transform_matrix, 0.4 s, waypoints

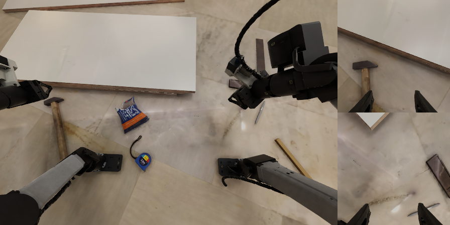R 259 -236 185, 31 13 -94, 68 -72 13, 62. L 257 489 181, 61 22 -76, 33 -94 -1, 55. Camera 59 -1 563, 31 2 -95, 3 -100 -1
right matrix: 0.663 0.681 0.311 0.259 0.680 -0.722 0.130 -0.236 0.313 0.126 -0.941 0.185; gripper: 0.062
left matrix: 0.722 0.334 0.606 0.257 0.250 -0.943 0.222 0.489 0.645 -0.008 -0.764 0.181; gripper: 0.055

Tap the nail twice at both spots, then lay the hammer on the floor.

right matrix: 0.476 0.836 0.273 0.256 0.839 -0.525 0.143 -0.201 0.263 0.161 -0.951 0.151; gripper: 0.053
left matrix: 0.644 0.376 0.666 0.256 0.226 -0.926 0.303 0.531 0.730 -0.045 -0.682 0.155; gripper: 0.054
